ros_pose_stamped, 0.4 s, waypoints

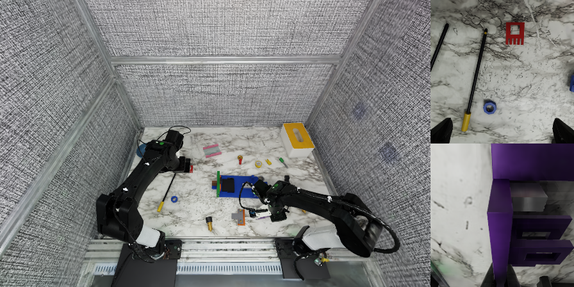R 141 -226 36, 3 -26 -97, 99 11 0, 8. L 300 236 180, 26 1 -97, 0 -100 -1, 93. Camera -138 52 897, 64 0 -77, 0 -100 -1
right_pose: {position: {x: 0.1406, y: -0.2260, z: 0.0356}, orientation: {x: 0.663, y: 0.738, z: -0.087, w: 0.096}}
right_gripper: {position: 0.0079}
left_pose: {position: {x: 0.3002, y: 0.2364, z: 0.1799}, orientation: {x: -0.991, y: -0.002, z: -0.131, w: 0.005}}
left_gripper: {position: 0.0934}

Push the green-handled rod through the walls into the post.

right_pose: {position: {x: 0.1410, y: -0.2023, z: 0.1138}, orientation: {x: 0.718, y: 0.688, z: -0.087, w: 0.061}}
right_gripper: {position: 0.0000}
left_pose: {position: {x: 0.2992, y: 0.3044, z: 0.1759}, orientation: {x: -0.991, y: 0.000, z: -0.131, w: 0.001}}
left_gripper: {position: 0.0935}
